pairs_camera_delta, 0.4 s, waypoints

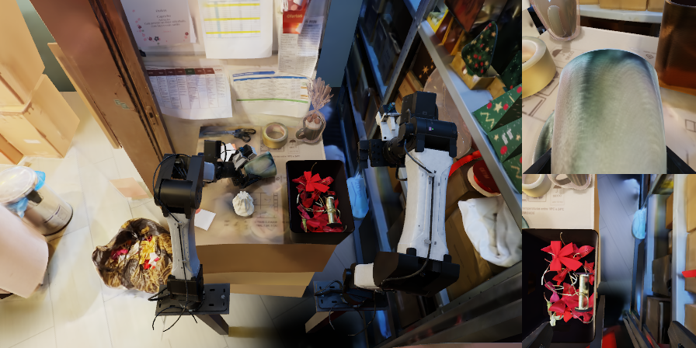R 307 -42 763, 0 11 99, 100 -3 1, 95. L -21 -17 1066, 85 -2 53, 34 80 -50, 79. Camera 921, 0 -55 -83

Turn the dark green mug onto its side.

L: position x=+2 y=+0 z=-2 rotation rx=+2.6 ry=+4.1 rz=+0.0 grip=-42
